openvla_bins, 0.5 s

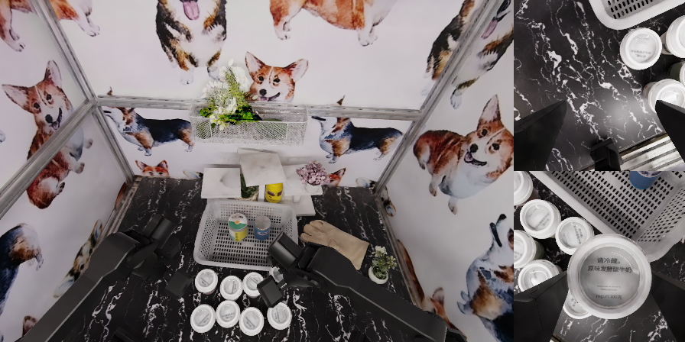R 74 298 694, -24 42 87, 81 -41 42, 69. L -250 290 683, 7 55 83, 88 37 -31, 82. Camera 893, 3 -69 -72

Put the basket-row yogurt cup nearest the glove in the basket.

123 112 138 125 111 98 190 128 128 128 128 128 128 246
